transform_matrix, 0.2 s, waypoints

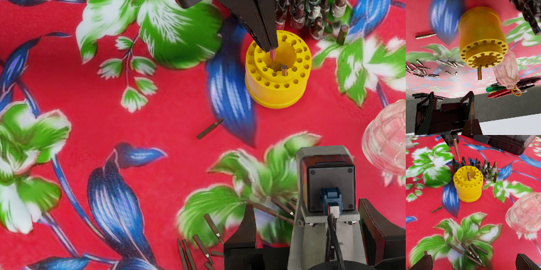R 229 52 66, 48 70 -53, 82 -57 0, 78. L 277 167 114, 0 -68 -74, 99 -11 10, 3. Camera 43 -74 833, 20 27 -94, 80 -60 0
right matrix: 0.296 0.824 0.483 0.229 0.434 -0.566 0.701 0.052 0.851 0.002 -0.525 0.066; gripper: 0.078
left matrix: 0.143 0.990 -0.001 0.277 0.730 -0.107 -0.675 0.167 -0.668 0.096 -0.738 0.114; gripper: 0.003

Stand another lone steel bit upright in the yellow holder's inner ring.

right matrix: 0.297 0.824 0.482 0.229 0.435 -0.566 0.700 0.052 0.850 0.002 -0.526 0.066; gripper: 0.077
left matrix: 0.040 0.999 -0.011 0.282 0.719 -0.036 -0.694 0.168 -0.694 0.020 -0.720 0.110; gripper: 0.000
